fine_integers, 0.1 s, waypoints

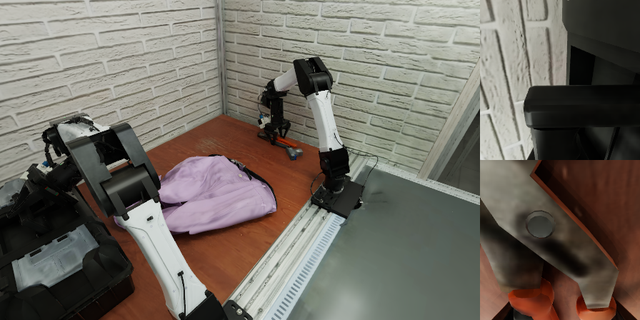R 332 -486 14, -15 2 -99, -16 -99 0, 67. L 428 418 214, 5 92 -38, -3 -37 -93, 21. Camera -159 406 606, 51 -63 -58, -78 -63 0
33240,-48567,1371,-31123,2506,2301,6724,42771,41834,21441,-19556,682,-291,2102

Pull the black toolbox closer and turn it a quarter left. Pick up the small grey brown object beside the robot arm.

33199,-48548,1371,-31121,2538,2333,2660,41701,42421,21683,-19484,-132,-631,0
